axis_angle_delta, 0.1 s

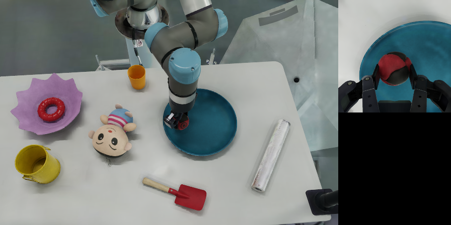R 412 342 60, 0 0 -100, -96 26 -1, 54. Camera 792 470 887, -42 -18 -89, -41 91 1

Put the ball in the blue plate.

position: 0.0 0.0 -2.0; rotation: -0.25 0.97 -0.07 0.2; gripper: 2.0
